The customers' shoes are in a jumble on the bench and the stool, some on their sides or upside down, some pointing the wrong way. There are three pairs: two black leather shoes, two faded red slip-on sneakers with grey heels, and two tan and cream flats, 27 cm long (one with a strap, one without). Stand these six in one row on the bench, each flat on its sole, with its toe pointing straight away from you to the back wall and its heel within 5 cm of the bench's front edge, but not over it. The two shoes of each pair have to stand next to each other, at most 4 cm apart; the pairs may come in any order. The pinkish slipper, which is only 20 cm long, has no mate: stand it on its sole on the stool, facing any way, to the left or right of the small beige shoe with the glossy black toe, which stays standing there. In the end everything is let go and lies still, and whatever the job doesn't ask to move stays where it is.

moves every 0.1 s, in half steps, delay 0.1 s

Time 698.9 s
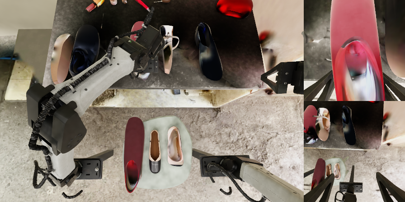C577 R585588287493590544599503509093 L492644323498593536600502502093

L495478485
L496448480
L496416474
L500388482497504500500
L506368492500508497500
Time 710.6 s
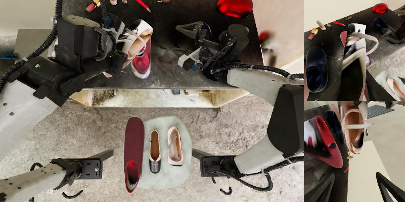C577 R519614339407508536499402519093 L477603313532569565589502454041

R430460513529486509500 L510478496506506495490
R446472507515490505500 L511492501502504496490
R468486506505496503500 L511498501
R482496507 L510498502
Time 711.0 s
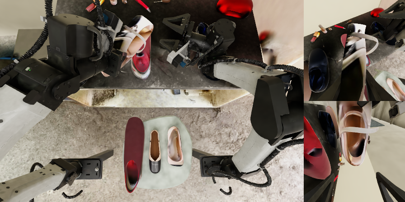C577 R508608341404500528501400503093 L477600313534566567588503453041

R492504507 L507500502
R492504507 L504498505
R492506507 L502500506
R492504507 L501500504
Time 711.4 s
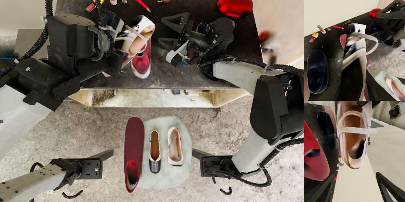C577 R508607341404499528502400502093 L478600312535566566588502452041

R494504505 L500502503
R495500504 L500506503
R497496503 L498506501
R498496501 L498506501
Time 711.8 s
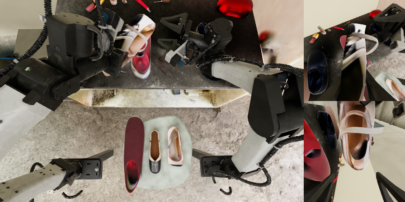C577 R507608342404499528502400504093 L478599313536565567588502452041

L498506501
L498506501
L498506501
L498506501
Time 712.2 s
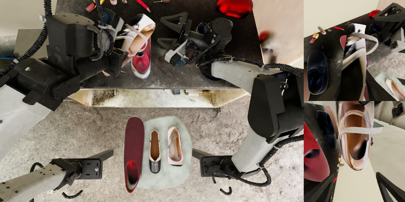C577 R507608342404499528502400503093 L478599313536565567588502452041

L498506501
L498506501
L498506501
L498506501
L500506500
L500506500
L500506500
L500504500
L500504500
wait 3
R485500505
R472498508
R452498515
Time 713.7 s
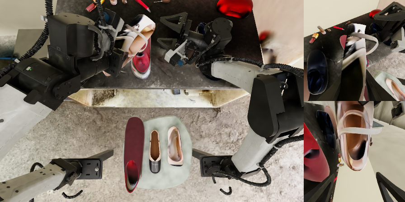C577 R506608342404499528502400503093 L478600313535565567588502452041

R445498519
R449502520496504498500
R468508518492504497500
R477512520492506497500
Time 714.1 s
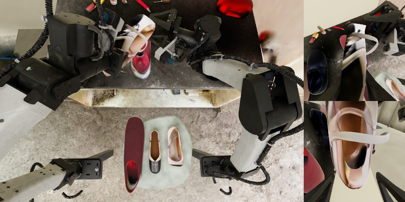C577 R497606343404497526504400500093 L478600313535565567588502452041

R481512521493504495500
R480512520493504495500
R479514516493502495500
R486514512496502495500
